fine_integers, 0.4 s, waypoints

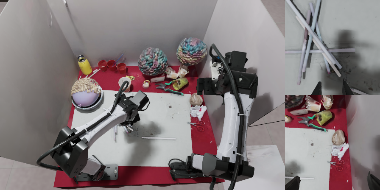R 281 -279 307, 48 -1 -88, -2 -100 0, 92. L 230 81 103, 22 13 -97, 31 -95 -5, 27. Camera -96 5 931, 49 -1 -87, -3 -100 -1
28116,-27855,30670,30348,-331,7767,9180,22986,8073,10281,-29921,-4589,-3702,2661

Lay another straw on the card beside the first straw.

28119,-27852,30681,30347,-328,7774,9180,26728,11495,11242,-26325,-13353,-4466,2584
